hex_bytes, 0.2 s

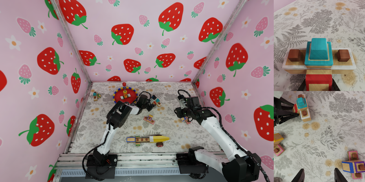R 314 724 408, -18 81 56, 96 2 29, 42. L 168 864 554, 76 47 45, 50 2 -86, 31. Camera 904, 1 78 63, 100 -2 0

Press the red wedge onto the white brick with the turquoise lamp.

7F87F88028167FB8048927D97FF8137FF7EF7F9FFF
